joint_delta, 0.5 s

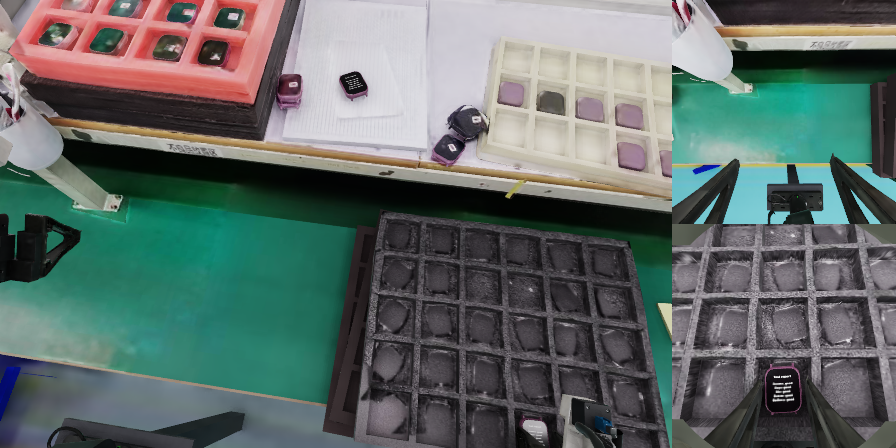R joints -15 21 29 -64 -8 -12, 142 -313 113, 57 -1 -82, -1 -100 0, 43. L joints 13 77 98 -83 7 12, 277 347 312, 48 -1 -88, 0 -100 0, 92. Camera 170 -23 699, 40 6 -92, 14 -99 0

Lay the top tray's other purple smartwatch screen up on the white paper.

R497495490504500500495
